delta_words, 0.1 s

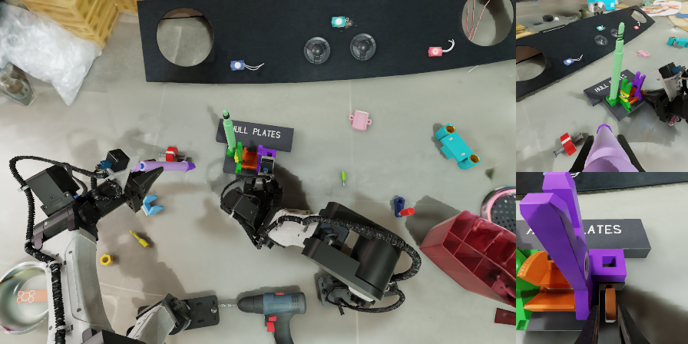R 23 790 252, 13 48 87, 99 1 -15, 18. L -227 604 207, 65 35 68, 72 0 -69, 22. Camera 829, 0 95 31, 100 0 0

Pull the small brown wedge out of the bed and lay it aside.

R right 1 down 1 near 1 tipaway 0 close 18 L right 0 close 22
